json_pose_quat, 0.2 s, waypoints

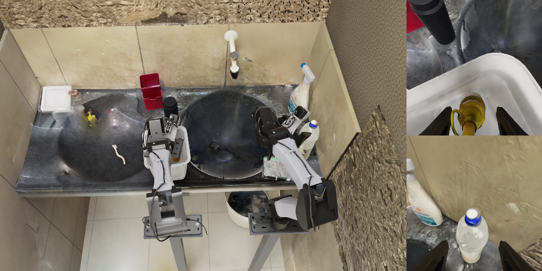R 255 -273 234, 45 -82 -34, -87 -50 6, 60. L 280 183 125, 59 -22 -78, -35 -94 1, 54. Camera -437 95 1290, 54 -2 -84, -4 -100 0
{"right": {"position": [0.255, -0.273, 0.234], "rotation": [0.306, 0.718, -0.396, 0.484], "gripper": 0.060}, "left": {"position": [0.280, 0.183, 0.125], "rotation": [0.063, 0.928, -0.164, 0.328], "gripper": 0.054}}

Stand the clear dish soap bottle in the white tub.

{"right": {"position": [0.268, -0.292, 0.226], "rotation": [0.290, 0.721, -0.397, 0.489]}, "left": {"gripper": 0.055}}
